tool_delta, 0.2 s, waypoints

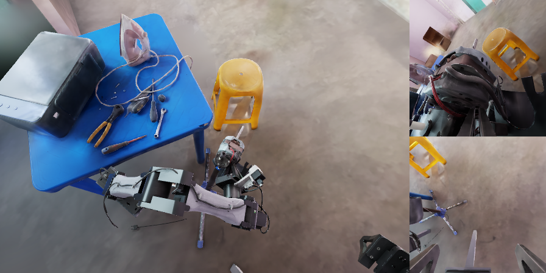R 387 504 -59, 27 89 36, 80 0 -60, 92. L 97 726 196, 7 31 95, 64 71 -29, 6. Camera 803, 0 92 39, 100 0 0

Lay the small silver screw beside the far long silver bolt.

L500500499498499487494
